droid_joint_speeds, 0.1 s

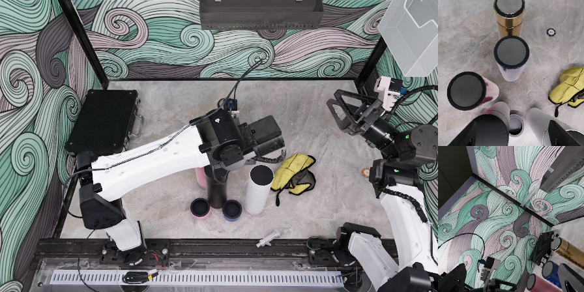R joints -11 48 33 37 -60 79, 258 -218 391, 64 74 21, 51 -20 -84, 94. L joints -71 94 101 -83 -34 -66, 196 28 284, 60 0 -80, 0 -100 0, 71. Camera -176 46 858, 55 1 -83, 1 -100 -1

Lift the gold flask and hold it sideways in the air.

[0.00, 0.00, 0.00, 0.00, 0.00, 0.00, 0.04, 0.83, 0.56, 0.62, 0.05, 0.44, 0.81, 0.04]
